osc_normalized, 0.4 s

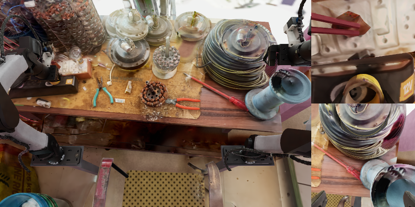R 276 -443 308, 44 0 -90, 0 -100 0, 93. L 331 444 88, 23 -1 -97, -1 -100 0, 44. Camera -149 -19 909, 40 0 -92, 0 -100 -1

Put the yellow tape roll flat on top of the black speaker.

[0.000, 0.000, 0.000, 0.000, 0.000, 0.000, -1.00, -0.001, -0.001, 0.002, 0.000, 0.000, 0.000, 1.00]
